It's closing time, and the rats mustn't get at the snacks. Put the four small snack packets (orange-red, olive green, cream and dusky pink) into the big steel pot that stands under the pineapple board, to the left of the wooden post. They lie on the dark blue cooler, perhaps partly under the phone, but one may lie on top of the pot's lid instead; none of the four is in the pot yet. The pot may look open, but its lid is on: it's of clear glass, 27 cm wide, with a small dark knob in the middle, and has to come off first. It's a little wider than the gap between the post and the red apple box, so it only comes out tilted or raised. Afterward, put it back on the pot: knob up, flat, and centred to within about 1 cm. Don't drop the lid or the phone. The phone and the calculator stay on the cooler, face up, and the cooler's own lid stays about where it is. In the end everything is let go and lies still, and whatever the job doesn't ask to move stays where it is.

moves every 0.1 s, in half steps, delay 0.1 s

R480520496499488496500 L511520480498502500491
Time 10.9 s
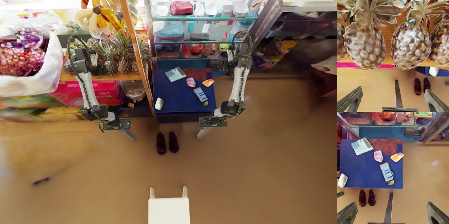C571 R596728408496586551599497512093 L393724398497591542600503501093

R461538491498478489500 L521540460496504501491
R453544489499472487500 L525546450496504501495
R453538489503468486500 L528542447500504502492
R455534492507468485500 L527544451502502502492
R458532495507470485500 L524544456
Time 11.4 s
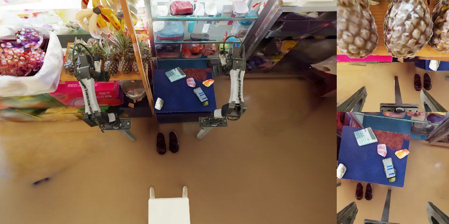C571 R588737406492588546596495527093 L397733390498592539600503498080

R454536494507468485500 L523552462502502500494
R454538496508468483500 L522558468502502500494
R458536497507470485500 L521558472
R456536496507470485500 L522560482504502501500
R455538498508468483500 L521564490508502502500
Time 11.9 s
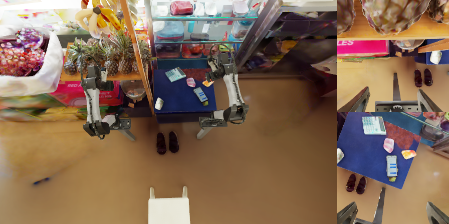C571 R578747403490589543587487547093 L402745382499593537600503495072

R458534497507470485500 L518562494508500502500
R456536496505470485500 L515564499508500500500
R455538498507470485500 L515566507510500500500
R458536497507470487500 L512562509510500500500
R456540496505470487500 L516562510510500500500
